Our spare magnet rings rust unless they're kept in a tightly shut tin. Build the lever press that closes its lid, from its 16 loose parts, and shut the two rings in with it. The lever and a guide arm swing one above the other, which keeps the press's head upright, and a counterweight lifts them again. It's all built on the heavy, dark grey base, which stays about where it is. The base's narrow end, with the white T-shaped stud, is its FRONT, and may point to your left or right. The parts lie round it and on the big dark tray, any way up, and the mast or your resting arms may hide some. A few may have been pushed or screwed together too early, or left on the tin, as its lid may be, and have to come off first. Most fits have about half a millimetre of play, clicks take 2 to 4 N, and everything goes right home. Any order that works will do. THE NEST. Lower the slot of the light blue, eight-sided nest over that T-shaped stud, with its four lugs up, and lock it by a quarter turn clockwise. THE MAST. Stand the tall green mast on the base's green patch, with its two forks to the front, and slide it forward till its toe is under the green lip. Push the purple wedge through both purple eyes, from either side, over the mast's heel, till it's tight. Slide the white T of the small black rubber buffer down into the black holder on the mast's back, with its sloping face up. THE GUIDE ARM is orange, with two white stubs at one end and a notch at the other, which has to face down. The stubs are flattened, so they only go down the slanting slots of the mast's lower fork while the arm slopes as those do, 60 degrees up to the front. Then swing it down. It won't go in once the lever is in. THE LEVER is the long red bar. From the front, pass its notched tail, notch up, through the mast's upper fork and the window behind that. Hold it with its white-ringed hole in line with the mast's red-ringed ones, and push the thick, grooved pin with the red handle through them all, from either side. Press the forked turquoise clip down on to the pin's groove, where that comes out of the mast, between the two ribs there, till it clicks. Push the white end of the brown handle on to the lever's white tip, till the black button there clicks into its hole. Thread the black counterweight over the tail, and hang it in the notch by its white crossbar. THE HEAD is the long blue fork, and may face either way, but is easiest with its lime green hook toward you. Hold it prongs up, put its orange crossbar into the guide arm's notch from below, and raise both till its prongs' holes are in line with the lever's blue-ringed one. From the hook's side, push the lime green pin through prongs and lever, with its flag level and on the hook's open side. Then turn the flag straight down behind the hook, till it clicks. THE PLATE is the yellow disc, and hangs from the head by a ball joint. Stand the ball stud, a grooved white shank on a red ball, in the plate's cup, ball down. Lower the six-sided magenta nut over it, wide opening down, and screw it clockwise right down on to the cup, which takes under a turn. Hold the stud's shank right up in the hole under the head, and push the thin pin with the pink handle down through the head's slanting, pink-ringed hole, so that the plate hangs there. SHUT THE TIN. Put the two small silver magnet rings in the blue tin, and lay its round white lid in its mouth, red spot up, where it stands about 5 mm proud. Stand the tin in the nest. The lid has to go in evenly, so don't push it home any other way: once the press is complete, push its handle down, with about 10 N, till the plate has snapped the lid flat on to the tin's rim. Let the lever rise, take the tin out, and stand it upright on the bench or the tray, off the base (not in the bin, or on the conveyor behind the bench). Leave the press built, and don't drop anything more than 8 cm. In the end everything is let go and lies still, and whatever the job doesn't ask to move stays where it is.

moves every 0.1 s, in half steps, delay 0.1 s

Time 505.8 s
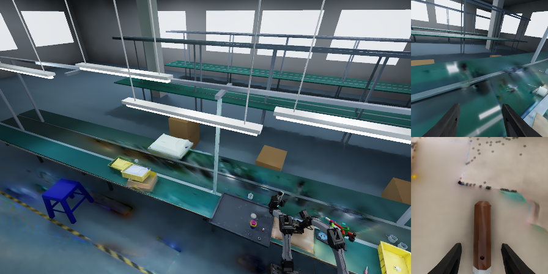C532 R706930515455588516530498595053 L694879569585504553553487416055

R498506503
R502502504
R502500504
R504502501
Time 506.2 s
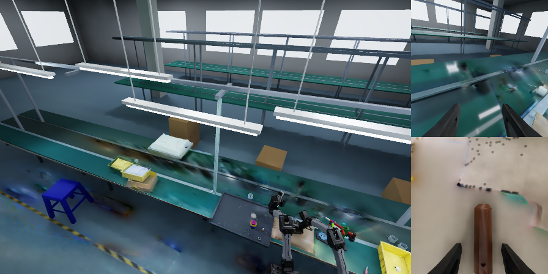C532 R705931515454587517531498595053 L694879569585504553553486416055

R504502501 L500496500
R504502501
hold
hold
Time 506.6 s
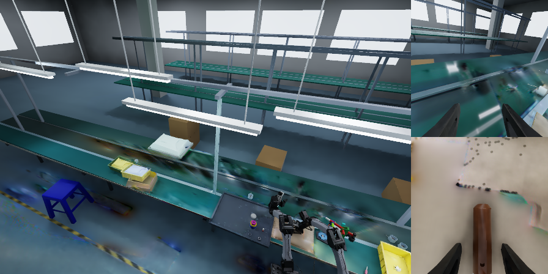C532 R705931515455588517531498595053 L694879569585504553553486416055

hold
hold
R501498498498500499460
R501498498498500499460
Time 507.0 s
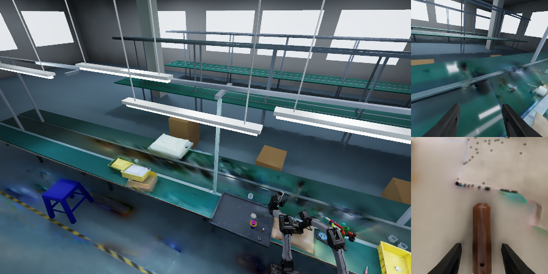C532 R706931515455588517531498595043 L694879569585504553553487416055

R501498498498500499466
R500498500498500499479
R500498500498500499479
R500498500500500500479
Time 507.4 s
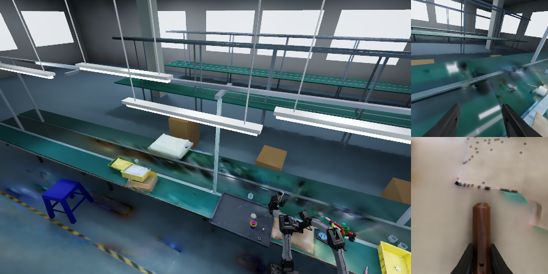C532 R706931515455588517531498595021 L694879569585504553553487416055

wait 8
R501494498
R502490497498500499490
R502482497
R501476496
R499466492
R500458487496498502490
R492432484498496506490
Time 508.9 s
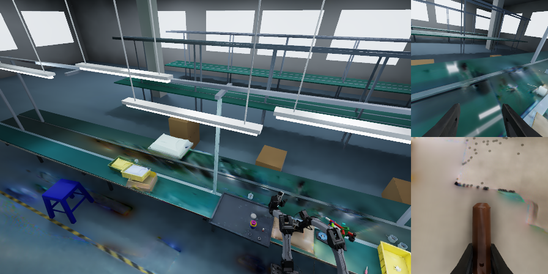C532 R706930515456588516531498595021 L694879569585504553553487416055

R485408484502494511490
R473394470504490518490
R461376459508486526490
R450364453512482531490
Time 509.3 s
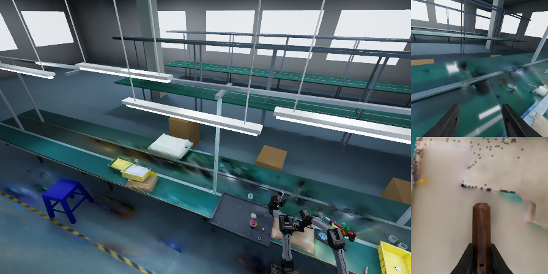C532 R706925514455588514531501595021 L694879569585504553553487416055

R442378434511478538490
R441404412508474543490
R447432414505476541490
R456444415510476544490
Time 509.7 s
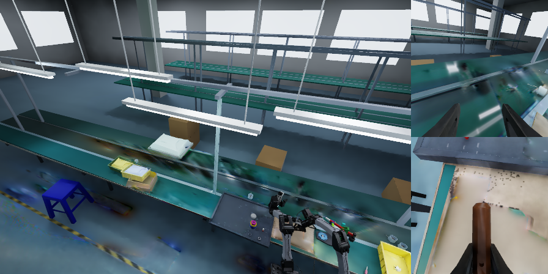C532 R700912505443581512525503597021 L694879569585504553553487416055

R462446420518476550490
R470446436520480544490
R478448442523482547490
R490454443526484549490
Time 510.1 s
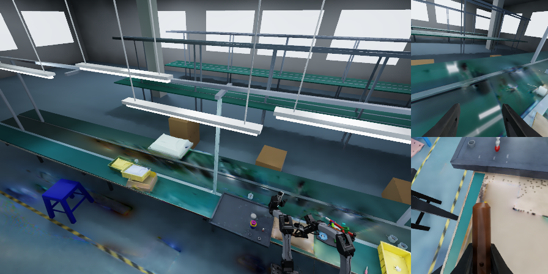C532 R696912491431572505516509598021 L694879569585504553553487416055

R498460446524488542490
R508464449526490542490 L498506476499504502500
R517464450532492544490 L494512454496508502500
R517466453530494540490 L494514448495508504500
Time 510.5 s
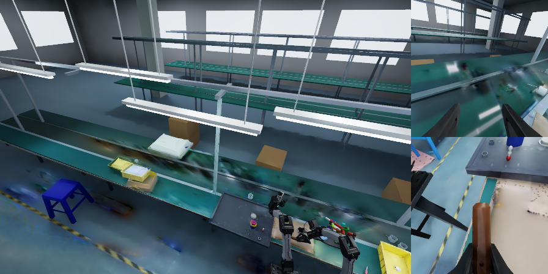C532 R698914482421561505513509599021 L694880568585504553553486416055

R525468459532496534490 L507504433498514506500
R528468469536498532490 L520496423502516507500
R539476461537500530490 L531504408500520507500
R530474470533500527490 L530508425500518507500
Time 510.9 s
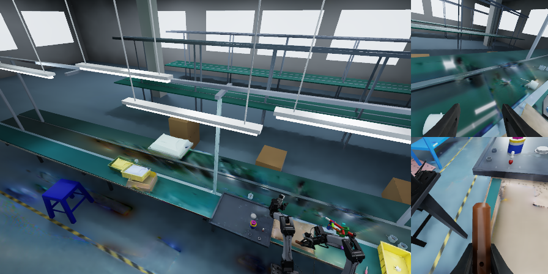C532 R705917474415552511516505599021 L695883560586508550550483415055

R535476476535502521490 L536514425497520508500
R544476480540506517490 L542522416496522509500
R559484477540510512490 L547530403493524510500
R541480481536506512490 L538520421494520508500
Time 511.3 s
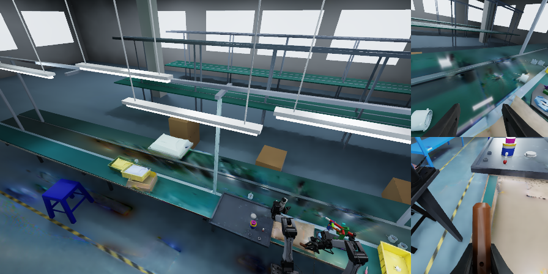C532 R713919470414547521522498597021 L699885550589511544545485412055

R534478491537504507490 L534520421495520506500
R536478495538506503490 L531524414494520508500
R546482494537508500490 L535532399491524508500
R534480495532506501490 L531522418495522506500
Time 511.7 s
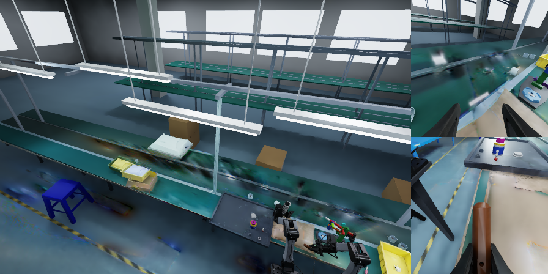C532 R721921469416545531529489595021 L703889540591515538540485410055

R527480497530502500490 L529522417495522506500
R524480498528502499490 L525528409494522505500
R533482499530506497490 L527534393492524507500
R522482497526504499490 L524524413494522505500
